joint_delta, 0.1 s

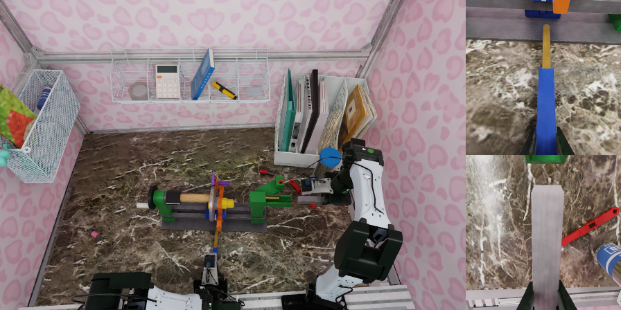R joints -18 96 88 -84 -11 -103, 285 -364 165, 2 19 -98, 100 -8 0, 20. L joints -93 107 47 -23 -55 -86, 125 6 19, 81 -10 -58, -9 -99 4, 16. Camera -88 -45 979, 57 -3 -82, -5 -100 0

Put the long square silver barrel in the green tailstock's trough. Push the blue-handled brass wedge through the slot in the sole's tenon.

R499499498500499501480 L500502503481484493484
